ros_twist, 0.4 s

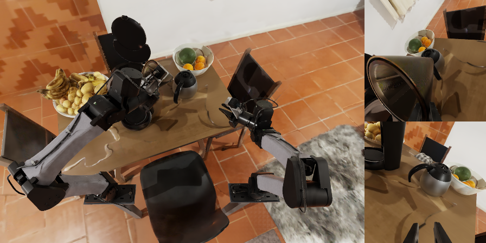R 327 -182 179, 67 70 -24, 74 -60 32, 20. L 295 99 355, 79 -42 -45, -59 -70 -40, 11. Camera -186 19 885, 53 -2 -85, -1 -100 2

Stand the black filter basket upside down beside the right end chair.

right_twist: {linear: {x: 0.088, y: -0.059, z: -0.029}, angular: {x: 0.35, y: 0.56, z: -0.06}}
right_gripper: {position: 0.028}
left_twist: {linear: {x: 0.023, y: -0.091, z: -0.050}, angular: {x: -0.65, y: 0.10, z: 0.19}}
left_gripper: {position: 0.000}
